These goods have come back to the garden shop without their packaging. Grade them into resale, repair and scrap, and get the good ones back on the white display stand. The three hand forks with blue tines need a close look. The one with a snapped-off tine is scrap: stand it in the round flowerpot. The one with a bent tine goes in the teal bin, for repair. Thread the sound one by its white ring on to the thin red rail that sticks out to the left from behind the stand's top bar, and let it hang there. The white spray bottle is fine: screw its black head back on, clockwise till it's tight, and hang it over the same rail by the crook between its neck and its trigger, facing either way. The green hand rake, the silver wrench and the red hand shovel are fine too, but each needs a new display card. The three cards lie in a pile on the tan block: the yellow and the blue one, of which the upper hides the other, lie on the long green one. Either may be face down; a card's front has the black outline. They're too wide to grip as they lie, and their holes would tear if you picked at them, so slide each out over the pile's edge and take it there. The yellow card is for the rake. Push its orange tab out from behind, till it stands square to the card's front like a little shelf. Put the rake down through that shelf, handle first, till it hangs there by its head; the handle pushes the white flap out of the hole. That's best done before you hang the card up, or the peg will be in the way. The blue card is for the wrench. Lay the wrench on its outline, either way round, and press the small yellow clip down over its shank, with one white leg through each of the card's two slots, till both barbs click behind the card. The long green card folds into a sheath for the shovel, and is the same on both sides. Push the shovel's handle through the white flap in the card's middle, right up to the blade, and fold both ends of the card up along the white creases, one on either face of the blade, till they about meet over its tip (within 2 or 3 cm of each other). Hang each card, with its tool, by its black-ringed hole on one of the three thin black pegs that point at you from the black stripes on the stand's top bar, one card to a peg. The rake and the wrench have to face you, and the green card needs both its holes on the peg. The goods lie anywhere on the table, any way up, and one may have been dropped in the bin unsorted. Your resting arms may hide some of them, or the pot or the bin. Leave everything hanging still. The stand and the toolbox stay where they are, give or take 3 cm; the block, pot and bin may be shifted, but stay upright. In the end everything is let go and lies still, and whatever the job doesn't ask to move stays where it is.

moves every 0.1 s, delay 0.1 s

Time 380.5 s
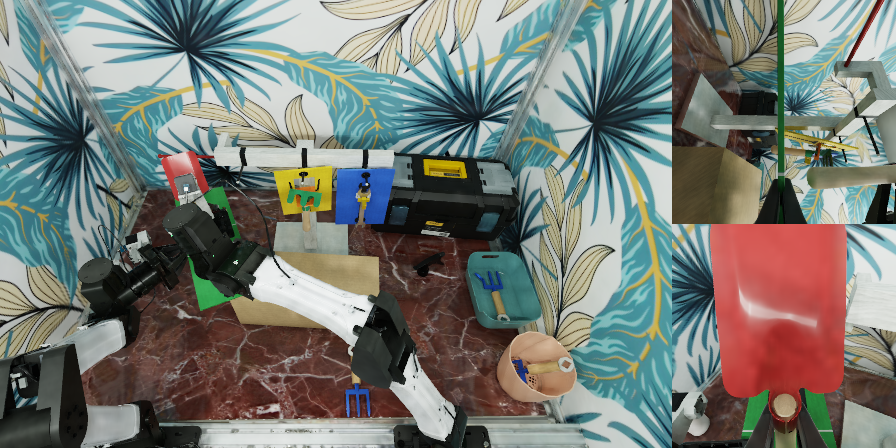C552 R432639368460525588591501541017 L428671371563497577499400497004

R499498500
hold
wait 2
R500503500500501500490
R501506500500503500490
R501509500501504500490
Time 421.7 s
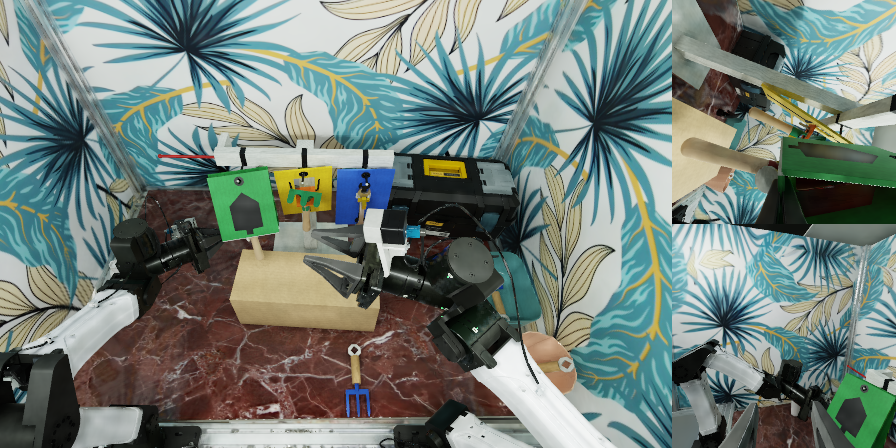C552 R497601317405479521523496597040 L452661372580506559486405529004

L499500502
L498500502
L499500502
L499500502
hold
L499500502
hold
hold
hold
L499501501
L499502501
L499502501
L499502501
L499502501
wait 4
L500501501499499500521
L500501501499499500521
L501500498501501500516
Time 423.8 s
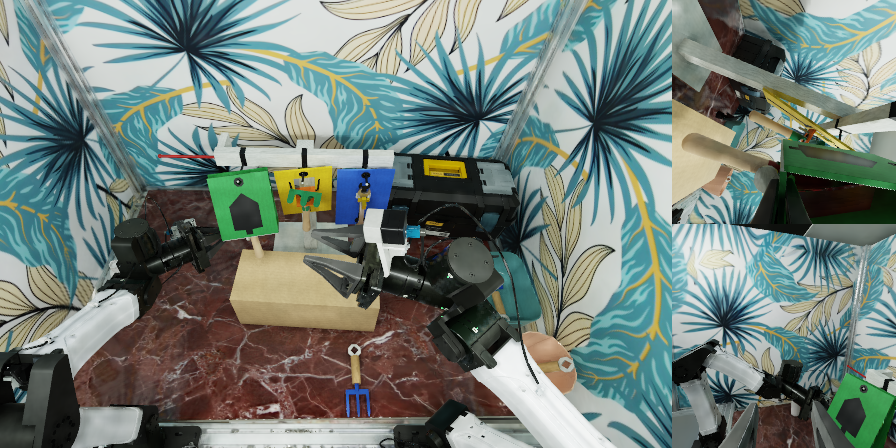C552 R497601317405479521523496597040 L451663373577508563484407532015

L505495493505506501500
L507493491506508501500
L507493491506508501500
L506493492506507501500
L504494494505505501500
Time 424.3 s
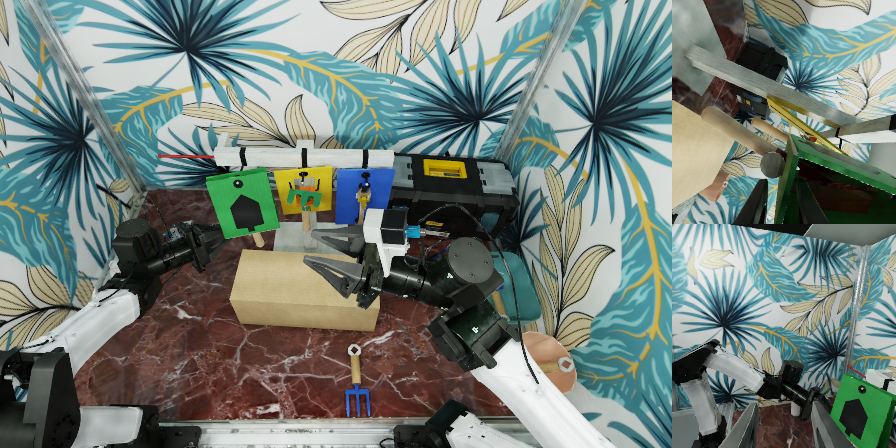C552 R497601317405479521523496597040 L451663374577509563484407533023

L503495496504503500500
L501497498
hold
hold
hold
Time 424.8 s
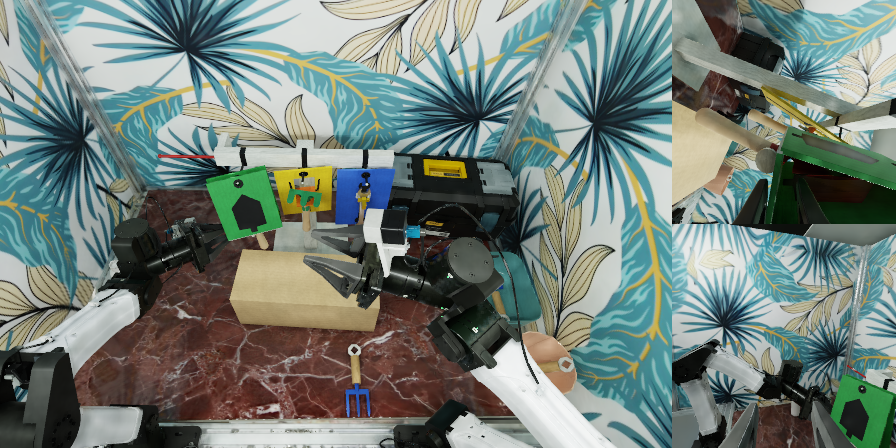C552 R497601317405479521523496597040 L452661372580506560485406529023

L499502500
L499502500
L499502500
L499502500
L499502500
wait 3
